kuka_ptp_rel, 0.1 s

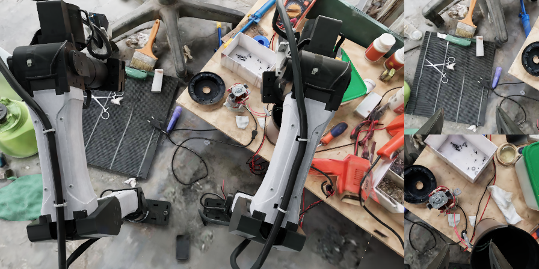R joints -12 78 100 -88 -6 -17, 262 -209 299, 42 0 -91, 3 -100 2, 43. L joints 13 78 100 -84 7 11, 281 175 313, 49 -4 -87, -7 -100 1, 57. Camera -43 -43 842, 33 0 -94, 3 -100 1

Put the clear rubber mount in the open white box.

R: PTP_REL {A1 0.96, A2 -0.70, A3 -1.40, A4 0.11, A5 -0.27, A6 -3.24}
R: GRIP(34.0)
L: PTP_REL {A1 -0.44, A2 -0.01, A3 -1.77, A4 1.82, A5 -0.21, A6 -0.35}
L: GRIP(55.7)
